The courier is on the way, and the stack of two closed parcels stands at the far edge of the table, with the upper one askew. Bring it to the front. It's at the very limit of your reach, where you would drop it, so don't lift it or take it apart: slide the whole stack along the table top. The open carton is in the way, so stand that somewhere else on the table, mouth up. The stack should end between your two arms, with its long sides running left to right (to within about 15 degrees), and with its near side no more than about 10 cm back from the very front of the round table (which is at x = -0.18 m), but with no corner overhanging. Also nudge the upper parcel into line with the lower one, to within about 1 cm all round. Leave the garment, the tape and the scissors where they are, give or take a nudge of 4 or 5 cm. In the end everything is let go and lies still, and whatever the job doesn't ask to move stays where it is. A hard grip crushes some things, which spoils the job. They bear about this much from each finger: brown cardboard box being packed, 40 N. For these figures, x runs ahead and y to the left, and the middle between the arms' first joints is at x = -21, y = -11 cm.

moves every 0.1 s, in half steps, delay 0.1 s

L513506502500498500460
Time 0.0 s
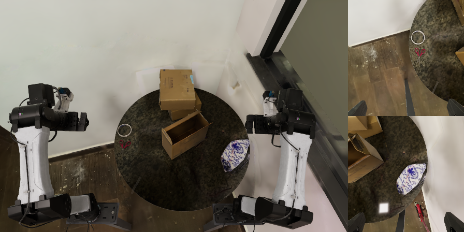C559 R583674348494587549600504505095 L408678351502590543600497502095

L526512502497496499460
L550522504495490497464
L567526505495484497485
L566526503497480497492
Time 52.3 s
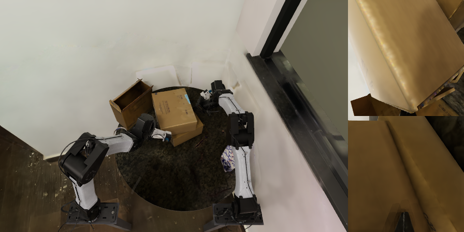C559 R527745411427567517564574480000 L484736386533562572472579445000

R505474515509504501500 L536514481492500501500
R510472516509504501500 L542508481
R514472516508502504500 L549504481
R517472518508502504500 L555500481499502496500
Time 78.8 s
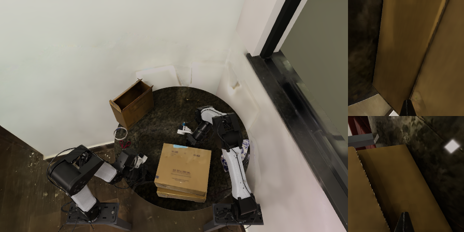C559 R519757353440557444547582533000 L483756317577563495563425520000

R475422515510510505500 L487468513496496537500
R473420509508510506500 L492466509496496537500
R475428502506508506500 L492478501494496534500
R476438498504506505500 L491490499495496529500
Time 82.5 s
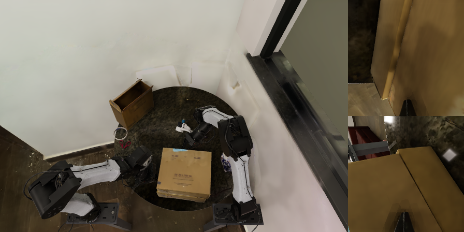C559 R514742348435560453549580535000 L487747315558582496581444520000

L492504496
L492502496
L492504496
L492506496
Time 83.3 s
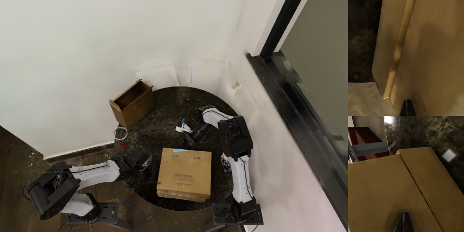C559 R514742348435560453549580535000 L487747315557582497581445521000

R500500506 L494502500
R502500512 L492502501
R506496525 L482500502
R513492538501500497500 L475498502
R524488538504500494500 L462488526499496504500
R537494528503498490500 L453480543499490509500
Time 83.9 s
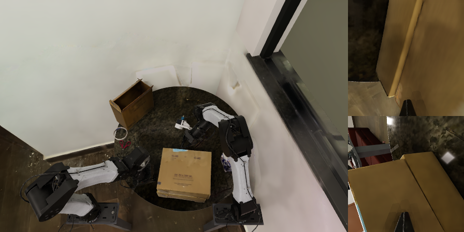C559 R513739351435561455548579538000 L484747315556583498581446522000

R542502517501498489500 L457476548499490511500
R543498515504498488500 L462466555502490512500
R541492516507498489500 L459462560503490514500
R541486516509498489500 L451462567501486516500
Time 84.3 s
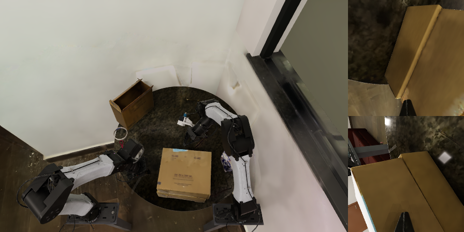C559 R517737353436563456550577538000 L476744323552586501582450530000

R542474519511498490500 L445464569502486518500
R543468521514498491500 L444470565499486522500
R543468521516498490500 L441476562497486522500
R542470517514498491500 L441478562497486522500
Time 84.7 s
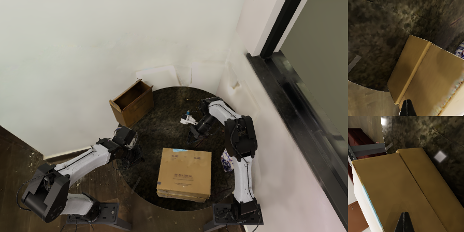C559 R521733355438567458553574541000 L469737335545589509581455537000

R541472516513498489500 L439478563497484522500
R543472515513498489500 L442476564497484522500
R543470515513498489500 L442476566497484522500
R544470517513498489500 L440476567497484522500
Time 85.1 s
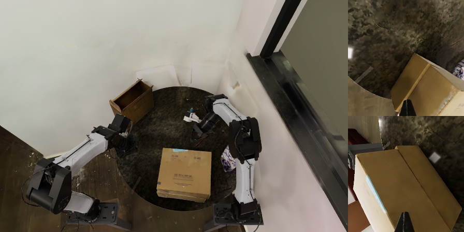C559 R525729355441571461555571544000 L460733346536592513580462546000

R544470517514498491500 L440476565496484520500
R543470515511498490500 L440476565496482520500
R542472513511498490500 L440476565496482520500
R542472513511498490500 L440476565495482523500
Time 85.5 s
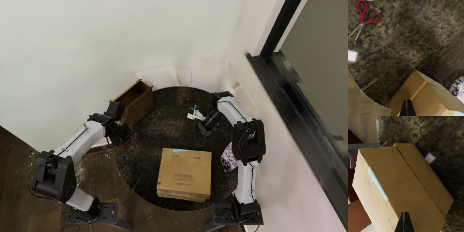C559 R529724356443574465557567547000 L451728358527595517578468554000

R537478511512498492500 L438476567495482523500
R533482510510498492500 L438478565495480523500
R527486512508498493500 L437478564494480521500
R523492511506498494500 L437478564494478521500
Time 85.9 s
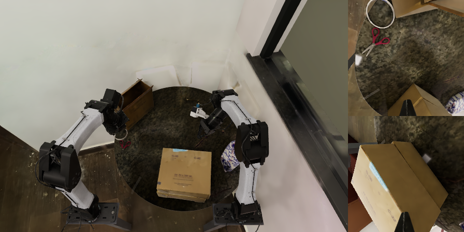C559 R532721357444576467559564549000 L443722370516597520575474561000

R521496512505498496500 L435478564494478521500
R518498511505500496500 L438482561494478521500
R519498513505500496500 L452492539493484517500
R517498511505500496500 L458496531492486515500
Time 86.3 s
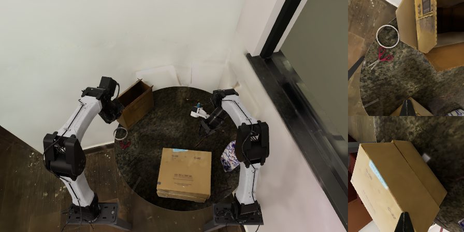C559 R533720357445577467559563550000 L435717381506597523570479568000

R517498511505500496500 L462498526492486513500
R514498510505500496500 L462496532494486513500
R509498508 L465498529494488513500
R503498503 L469502521493490511500
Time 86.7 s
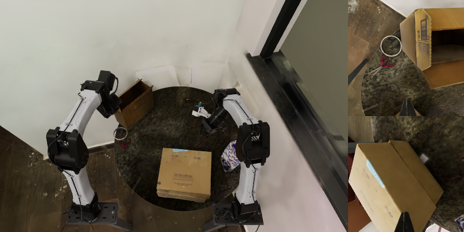C559 R535720358446578469560562551000 L431715386500597522567483572000

L474504517492490509500
L477506512494492508500
L477506512494492508500
L477506512494492506500
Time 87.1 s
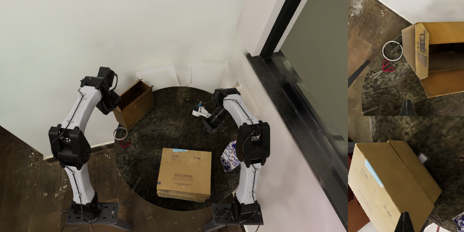C559 R535720358447579469560561551000 L428714389497598522566486574000

L477504518496492506500
L478506516496492506500
L482508510496494506500
L485510505496496506500
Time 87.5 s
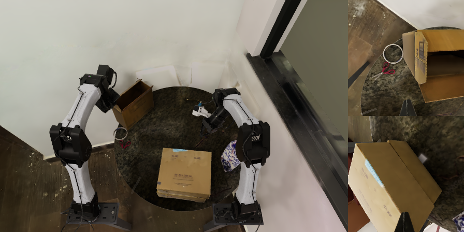C559 R535720358447579469560561551000 L427713391495598522564487576000

L487510505496496506500
L489510504495498504500
L489510504495498504500
L489510506497498503500
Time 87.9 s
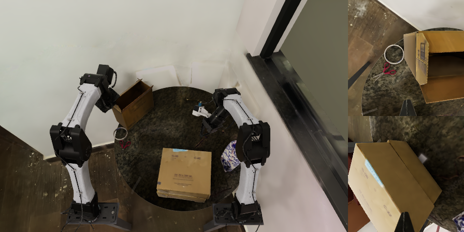C559 R535720358447579469560561551000 L426713391494598521564487576000

L491510503
L492506503
L496502501
hold
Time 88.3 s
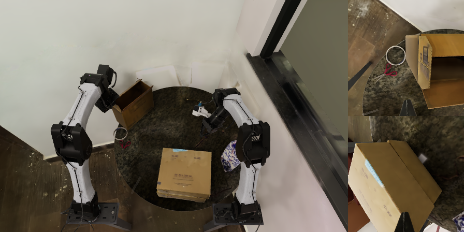C559 R535720358447579469560561551000 L425714391493598520563489577000

hold
hold
R500500500500500500540 L504500505500500500540
R500500500500500500540 L507502508498500501540
R500500500500500500540 L515504518498500501523
